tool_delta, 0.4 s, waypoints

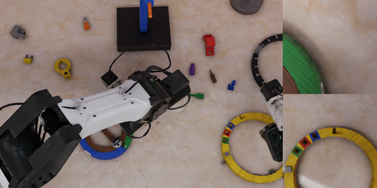R 280 714 209, -18 91 38, 90 0 43, 24. L -28 829 288, -24 94 24, 75 2 66, 0. Camera 845, 0 92 39, 100 0 0

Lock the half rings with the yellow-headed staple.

R500500500500500500499 L510492457493504504500
